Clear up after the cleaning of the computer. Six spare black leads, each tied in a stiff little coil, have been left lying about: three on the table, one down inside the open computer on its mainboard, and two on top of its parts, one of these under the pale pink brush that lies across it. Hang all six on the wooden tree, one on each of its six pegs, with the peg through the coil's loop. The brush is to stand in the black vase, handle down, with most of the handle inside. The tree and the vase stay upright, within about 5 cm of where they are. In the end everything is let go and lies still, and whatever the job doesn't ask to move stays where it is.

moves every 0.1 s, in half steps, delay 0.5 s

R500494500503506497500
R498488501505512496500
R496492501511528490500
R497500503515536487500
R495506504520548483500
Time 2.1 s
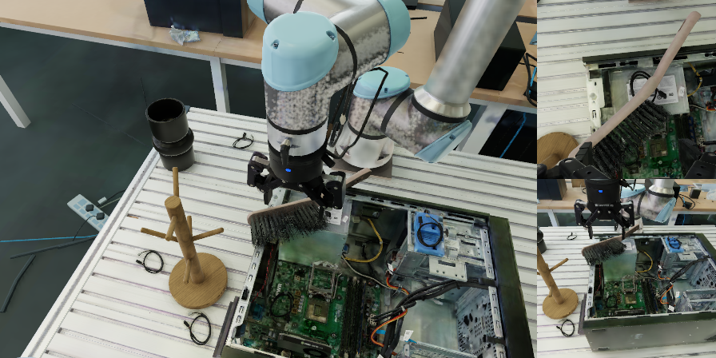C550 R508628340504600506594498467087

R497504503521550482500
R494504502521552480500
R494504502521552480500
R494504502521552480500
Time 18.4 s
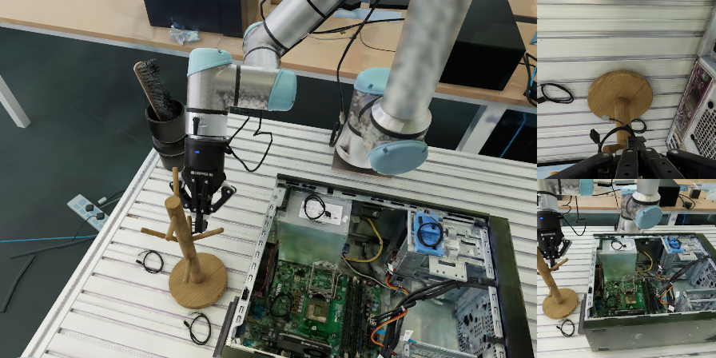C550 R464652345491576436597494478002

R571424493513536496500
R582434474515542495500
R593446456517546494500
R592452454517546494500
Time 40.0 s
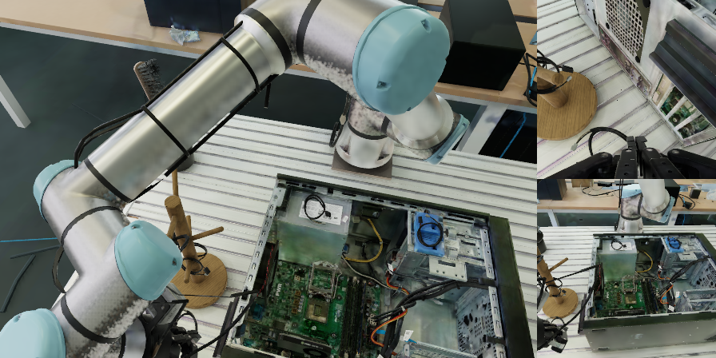C550 R465664299531590530568501426004

R567436581489524542497
R566460602486524539497
R562470608482524535497
R545488601484520529497
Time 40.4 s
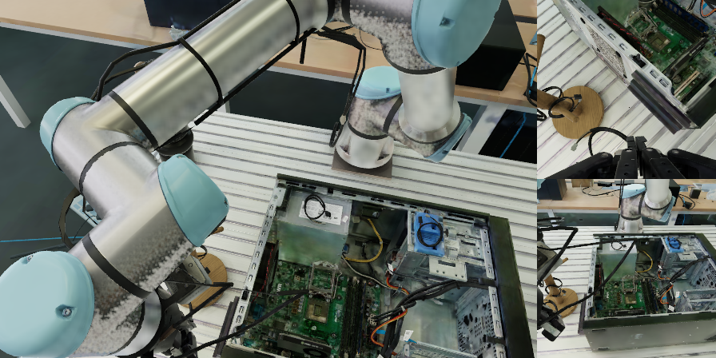C550 R468641298512596526555516418004

R530496589485518524497
R504512556492510515497
R493520534495506510497
R486518509
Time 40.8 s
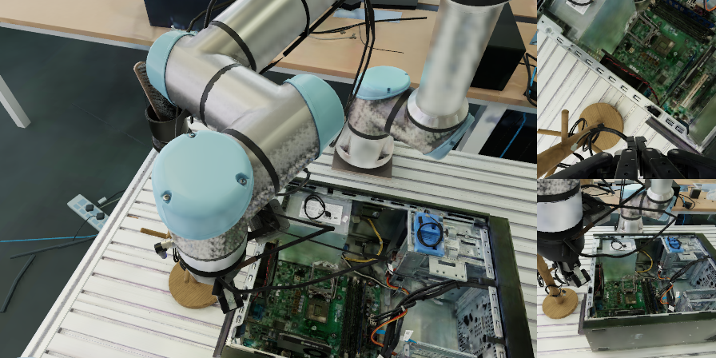C550 R479630313490598519538522410004

R494510506
hold
hold
hold
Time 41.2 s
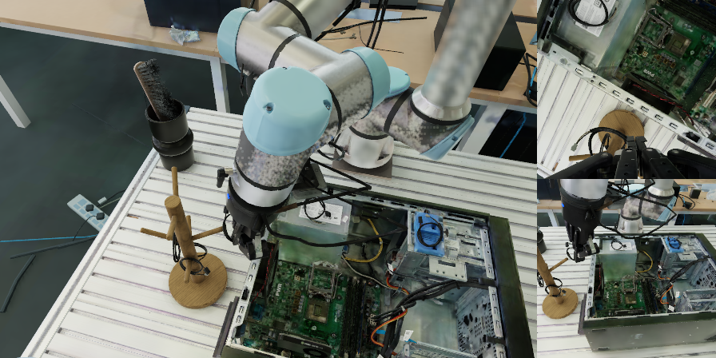C550 R484630327478597513527519405004

hold
R486508503
R473516503
R459526503
R456528502
R458526499
R463522498
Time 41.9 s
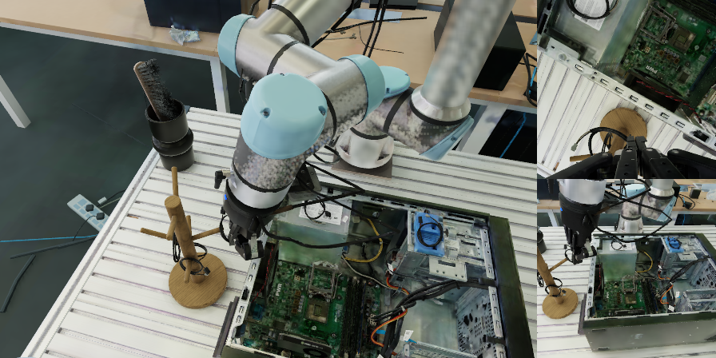C550 R483632328477597513526519405004

R478512497
R491504499
hold
hold
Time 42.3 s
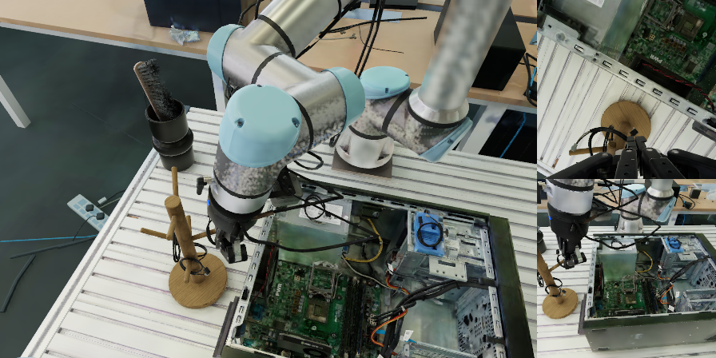C550 R476637329477597513526519405004

hold
R500500500500500500514
R500500500500500500508
R506482498500500500508
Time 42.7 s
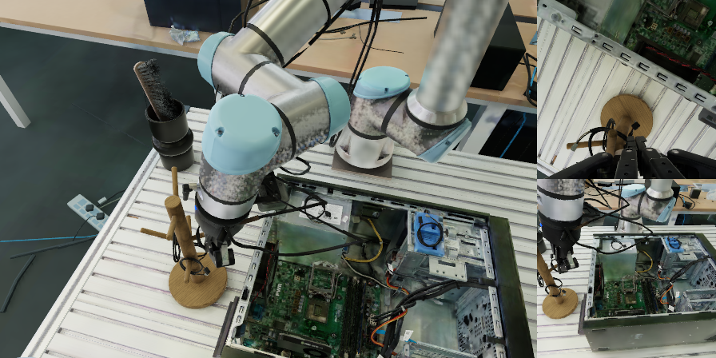C550 R472639329477596513526519405004

R513466496500498500500
R545454495499492498500
R571456497499484496500
R605474505499474492500
R621492508499468490500
